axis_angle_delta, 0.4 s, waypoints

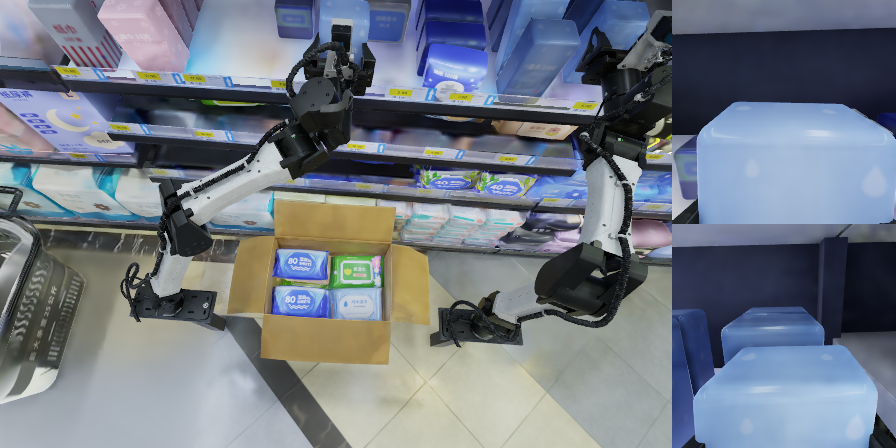R 478 -513 494, 98 -2 18, -2 -100 -2, 70. L 416 1 494, 98 0 19, 1 -100 -2, 77. Camera -149 -21 966, 39 1 -92, 7 -100 2

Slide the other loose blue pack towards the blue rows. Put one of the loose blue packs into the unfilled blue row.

right position: 0.0 0.7 -0.4; rotation: -0.88 -0.24 0.41 0.4; gripper: 6.0
left position: 0.0 0.0 0.0; gripper: 6.7
